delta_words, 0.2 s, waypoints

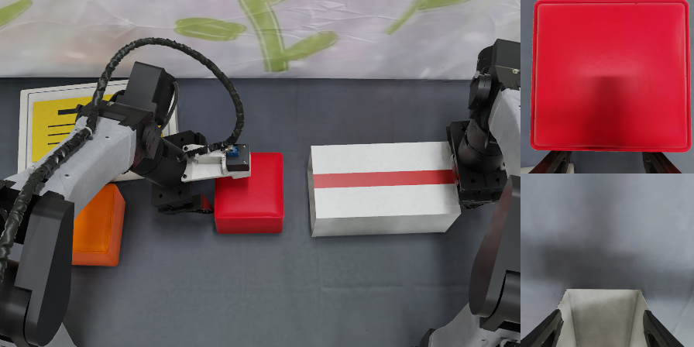R 298 881 359, 8 100 -1, 4 -1 -100, 74. L -78 898 353, 48 88 2, 0 2 -100, 65. Camera 954, 0 92 39, 100 0 0

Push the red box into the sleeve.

R right 0 tipaway 0 open 1 L right 12 down 14 near 4 tipnear 1 ccw 1 tipright 1 open 1
